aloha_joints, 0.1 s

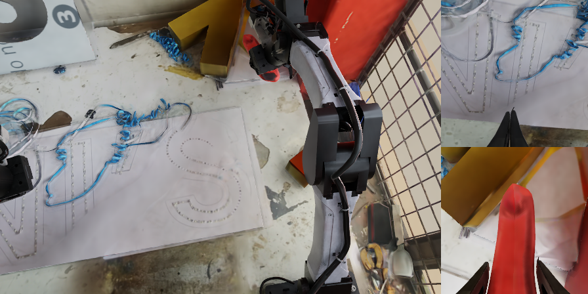R joints -3 131 114 -44 -11 -18, 564 -224 163, 49 18 -85, 32 -95 -1, 48. L joints 19 85 76 -68 7 8, 292 313 239, 26 -4 -97, 17 -98 8, 0. Camera 48 -37 873, 38 -6 -92, -15 -99 0
[0.338, 1.485, 1.325, -1.186, 0.128, 0.145, 0.00, -0.052, 2.293, 1.993, -0.766, -0.191, -0.317, 0.53]

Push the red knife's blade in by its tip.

[0.338, 1.485, 1.325, -1.186, 0.128, 0.145, 0.00, -0.058, 2.494, 2.260, -0.821, -0.115, -0.204, 0.22]
